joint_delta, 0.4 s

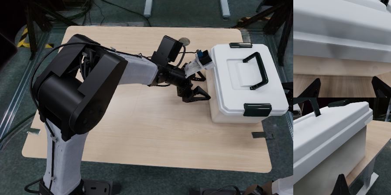R joints -45 132 84 -73 -70 -106, 350 -361 74, 55 78 -30, 74 -62 -27, 0. L joints -32 126 74 5 53 25, 344 -149 63, -8 -90 -44, -97 -3 24, 84. Camera 45 6 584, 44 6 -90, 7 -100 -4

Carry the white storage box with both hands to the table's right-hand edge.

R487508524470513470500 L513486498503519523501
